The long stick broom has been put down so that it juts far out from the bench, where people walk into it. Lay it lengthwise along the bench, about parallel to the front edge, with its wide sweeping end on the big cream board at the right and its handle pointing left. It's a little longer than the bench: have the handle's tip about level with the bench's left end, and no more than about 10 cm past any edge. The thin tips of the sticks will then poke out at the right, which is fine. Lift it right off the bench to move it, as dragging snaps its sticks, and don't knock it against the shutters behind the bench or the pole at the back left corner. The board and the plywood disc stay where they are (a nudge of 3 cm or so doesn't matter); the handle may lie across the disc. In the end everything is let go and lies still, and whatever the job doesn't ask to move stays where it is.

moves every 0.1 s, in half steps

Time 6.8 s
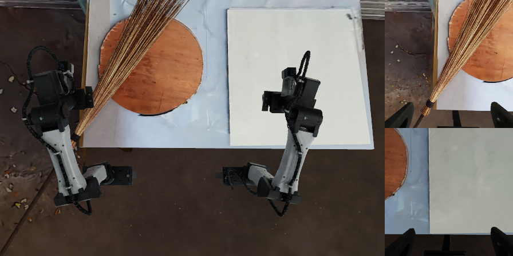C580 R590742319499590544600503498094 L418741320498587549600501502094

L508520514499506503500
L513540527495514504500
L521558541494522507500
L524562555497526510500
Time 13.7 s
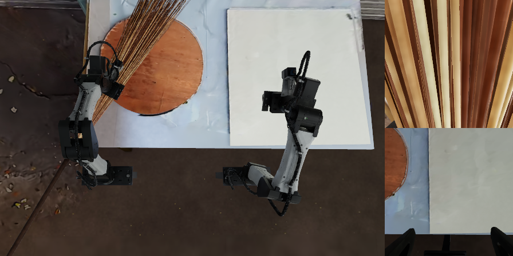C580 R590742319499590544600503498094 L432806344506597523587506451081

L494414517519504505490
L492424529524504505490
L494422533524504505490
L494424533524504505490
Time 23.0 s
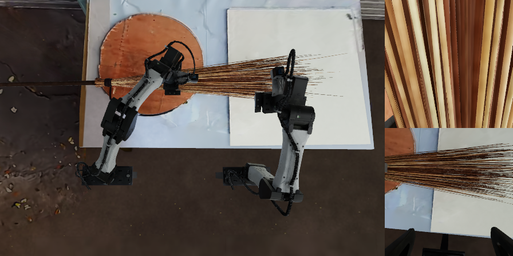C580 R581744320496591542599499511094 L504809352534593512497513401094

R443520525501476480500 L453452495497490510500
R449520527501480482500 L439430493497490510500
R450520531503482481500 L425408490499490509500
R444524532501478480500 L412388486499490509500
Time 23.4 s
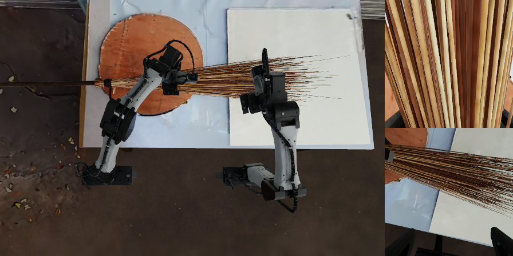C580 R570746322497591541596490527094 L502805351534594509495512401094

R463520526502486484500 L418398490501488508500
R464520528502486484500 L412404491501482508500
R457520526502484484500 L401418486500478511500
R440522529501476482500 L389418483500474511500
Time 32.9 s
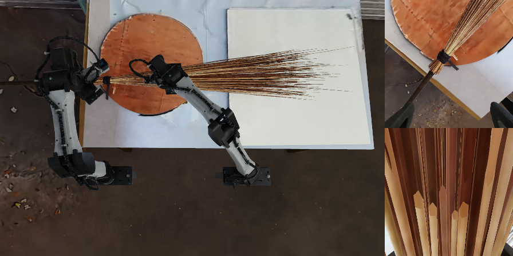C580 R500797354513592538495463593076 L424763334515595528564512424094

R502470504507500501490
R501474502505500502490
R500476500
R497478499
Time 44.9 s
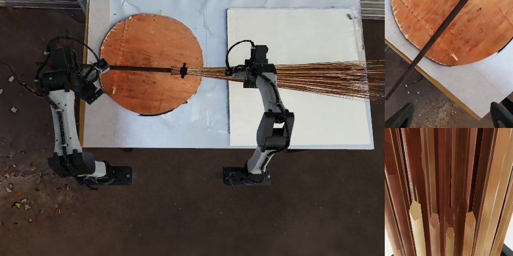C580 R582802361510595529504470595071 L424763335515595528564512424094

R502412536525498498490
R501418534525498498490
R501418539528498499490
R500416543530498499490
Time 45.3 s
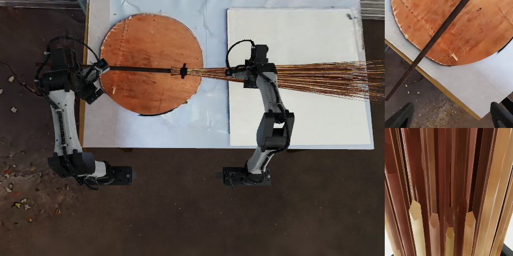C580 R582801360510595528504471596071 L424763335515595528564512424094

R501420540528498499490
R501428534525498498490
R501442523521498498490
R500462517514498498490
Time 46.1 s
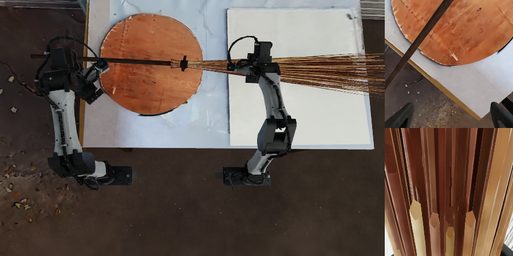C580 R582791364510592539503461592071 L424763335515595528564512424094

R500506504
R500506504
R501506502
R501506502
R500508500
R500508500
R500508500
R502508499
R522508500
R541506500498498501490
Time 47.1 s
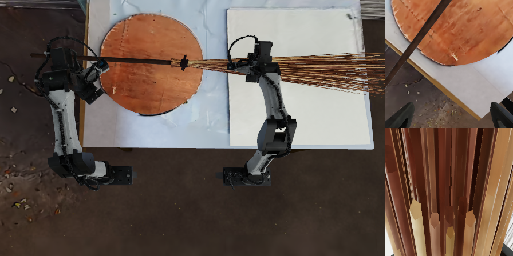C580 R583790365511591540503460592071 L424763335515595528564512424094

R568506503
R587506506
R574508507499494503490
R567514505497490503490
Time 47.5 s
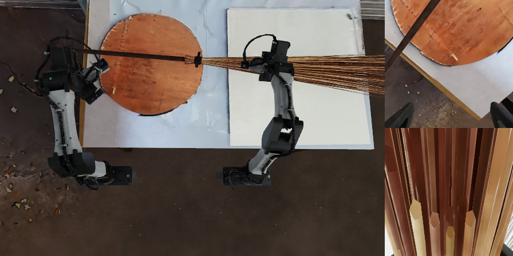C580 R598789366514590541506458591071 L424763335515595528564512424094

R560520504496486506490
R550520506494484507490
R552520505495484509490
R559522502495486509490
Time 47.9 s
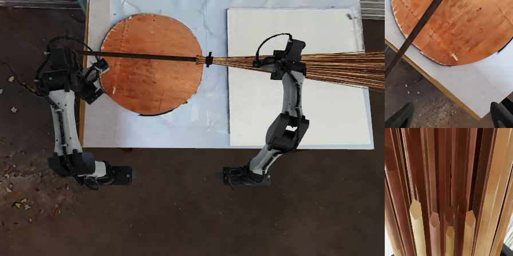C580 R610789368514590542503457590071 L424763335515595528564512424094

R552522496493488509490
R556530494491488510490
R555534493491488510490
R545536493492488512490
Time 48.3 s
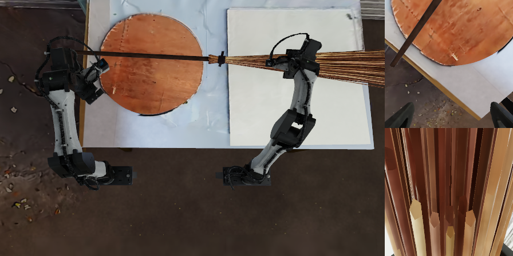C580 R623790370514589543502456590071 L424763335515595528564512424094

R539544490490488513490
R532550489490488513490
R511544491492488512490
R494554490493490514490
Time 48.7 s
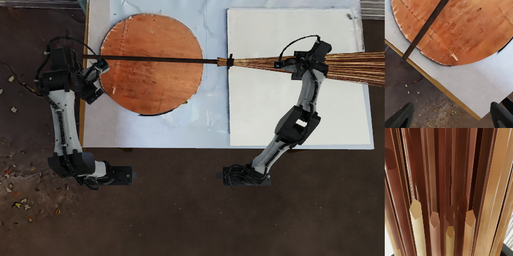C580 R632794369514590542501458591071 L424763335515595528564512424094

R480556493495490513490
R476560495495492513490
R475568493495492513490
R477572490493492514490
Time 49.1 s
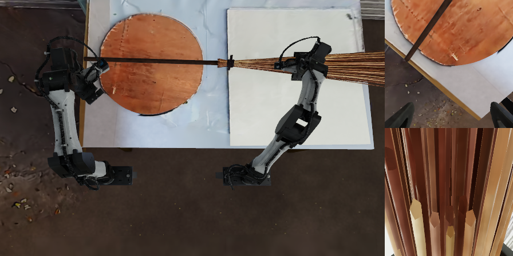C580 R632796370513590542501457590071 L424763335515595528564512424094

R478568489492494512490
R479564491494494511490
R481558490496494510490
R483558490495494509490
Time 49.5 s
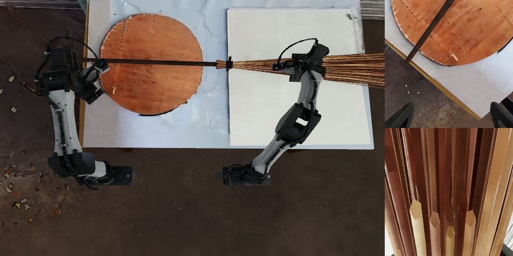C580 R632800370511590542501458591071 L424763335515595528564512424094

R483558490495494509490
R483554490492494507490
R485550489492494507490
R484546487492496507490
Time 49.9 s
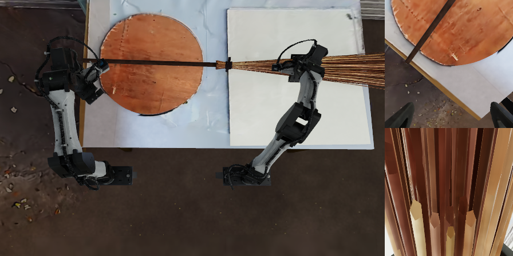C580 R631802370510590542501457590071 L424763335515595528564512424094

R486542486494496507490
R486540486494496507490
R486540486493496505490
R488534487493496505490
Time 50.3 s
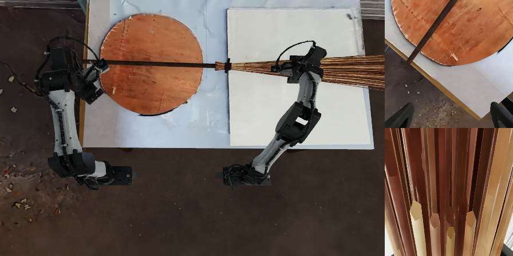C580 R631805369509591541502458591071 L424763335515595528564512424094

R491524493495496504490
R494512496
R494508496
R496508495
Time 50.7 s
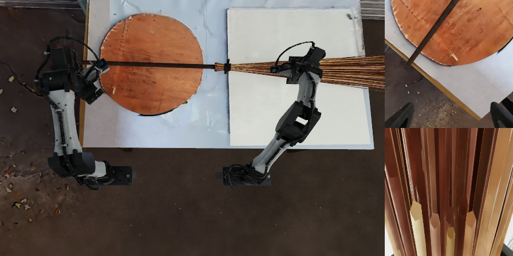C580 R630806369509591541501459591071 L424763335515595528564512424094

R495508493
R493508494
R493508494
R493508494
R495506493
R495506493
R495506493
R496506495
R497502497498498501524
R500498500500500500524
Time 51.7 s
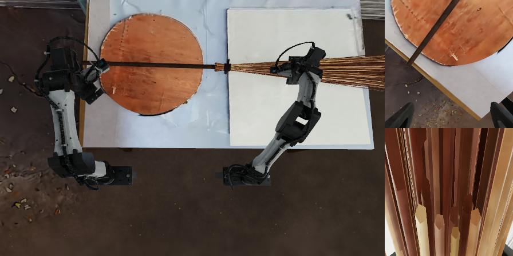C580 R630806369508590542499458591083 L424763335515595528564512424094

R500492496500502500521
R503486490499508503500
R499462477498512505500
R497438467498512505500
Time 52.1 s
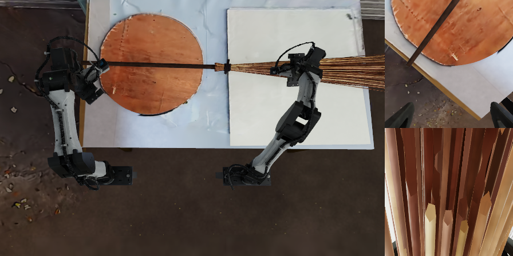C580 R630806369507590543495458590094 L424763335515595528564512424094

R492404449498512505500
R491370437499514503500
R492360432499514503500
R492370432498514505500
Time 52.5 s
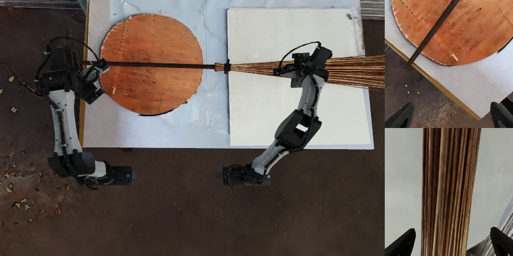C580 R629791364508589544494456590094 L424763335515595528564512424094

R493414447494514507500
R494448459494514507500
R495470467494514507500
R496472474496514506500
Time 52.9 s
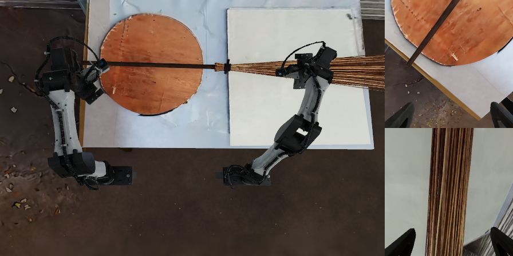C580 R628786361507590543494457590094 L424763335515595528564512424094

R496470476496514506500
R499470477498514505500
R500470483500514504500
R502472488501514502500
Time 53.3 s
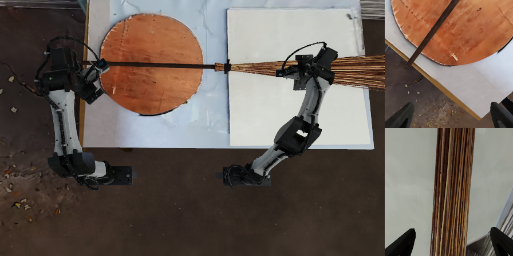C580 R628784359507591542498459591094 L424763335515595528564512424094

R502480495501510502500
R504494498500506500500
R504506498
R504508498
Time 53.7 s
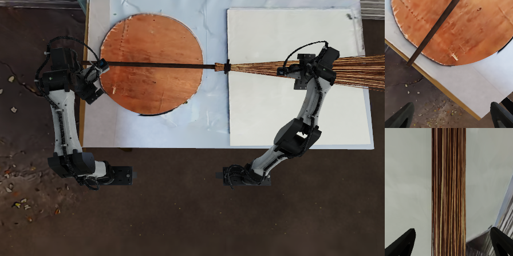C580 R628781358507590542501457590094 L424763335515595528564512424094

R504508498
R504508498
R502508499
R502508499
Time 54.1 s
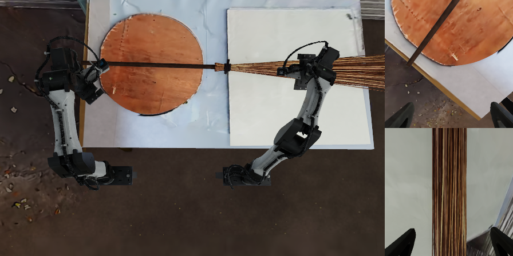C580 R628781358508590542501458591094 L424763335515595528564512424094

R500508500
R500506500
R500506500
R500506500
R500506500
R500506500
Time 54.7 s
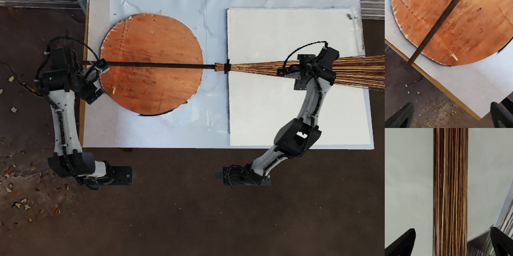C580 R628782358508591541501458591094 L424763335515595528564512424094

R501504502
hold
hold
hold
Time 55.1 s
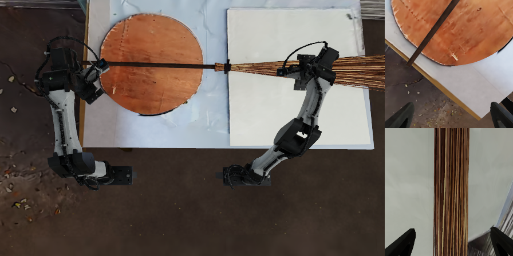C580 R628782358508591541501459591094 L424763335515595528564512424094

hold
hold
hold
hold
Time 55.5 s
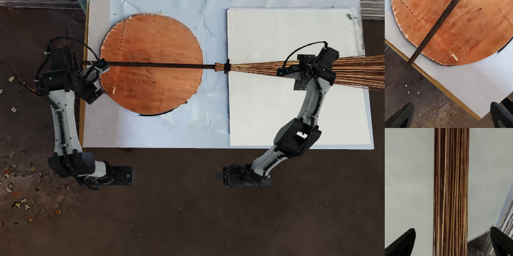C580 R628782358508591541501458591094 L424763335515595528564512424094

done
